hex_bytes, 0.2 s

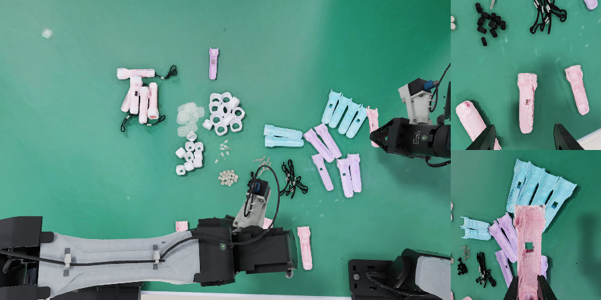R 313 717 251, -42 84 35, 89 45 -3, 18. L 55 735 55, 31 92 24, 92 -23 -30, 55. Camera 819, -1 95 30, 100 1 0

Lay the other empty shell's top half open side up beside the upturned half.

7ED96F81C68781077EF5C6FE86E8509417D18C8653
